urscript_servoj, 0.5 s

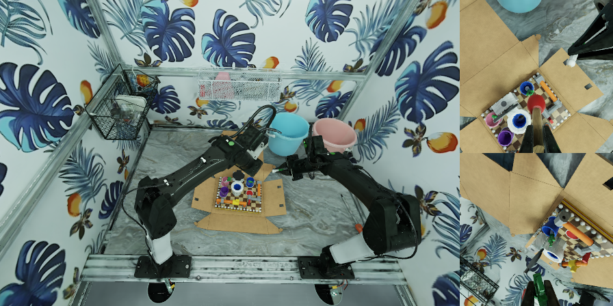R joints 11 87 66 -37 -33 86, 345 -147 177, 31 62 -72, -81 -21 -54, 10. L joints -41 102 101 -55 -1 -3, 313 -22 245, 39 -38 -84, -68 -74 2, 10. Camera -135 84 854, 64 -2 -76, 0 -100 3
servoj([0.1896, 1.5190, 1.1433, -0.6467, -0.5720, 1.4979]) # right
rq_move(227) # right
servoj([-0.7072, 1.7737, 1.7546, -0.9643, -0.0190, -0.0513]) # left
rq_move(228) # left

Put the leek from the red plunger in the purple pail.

servoj([0.1890, 1.4926, 1.1219, -0.6098, -0.5045, 1.4943]) # right
rq_move(246) # right
servoj([-0.7377, 2.0840, 2.0370, -1.2614, -0.0750, -0.3659]) # left
rq_move(255) # left
